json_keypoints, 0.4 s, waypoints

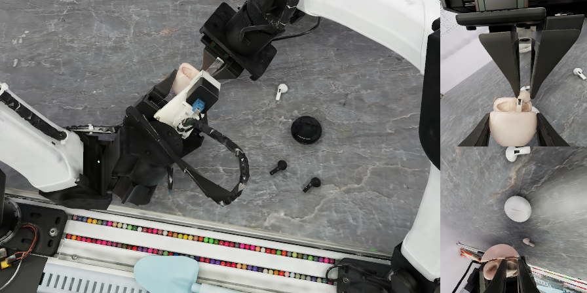R 254 24 107, -7 50 -86, -36 -82 -45, 15. L 224 56 96, 97 -17 -19, -25 -81 -53, 49. Camera -148 -61 695, 43 8 -90, 17 -99 0
{"right": {"points": [262.9, -36.0, 210.5, 260.7, 38.4, 114.7, 248.1, 9.4, 99.0]}, "left": {"points": [108.1, 76.6, 118.4, 215.7, 28.2, 77.3, 232.7, 84.1, 114.1]}}

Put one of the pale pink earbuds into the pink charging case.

{"right": {"points": [259.2, -35.6, 212.1, 253.0, 37.4, 115.7, 241.6, 11.2, 101.9]}, "left": {"points": [108.4, 74.9, 119.5, 220.9, 41.7, 90.4, 227.8, 64.4, 104.6]}}
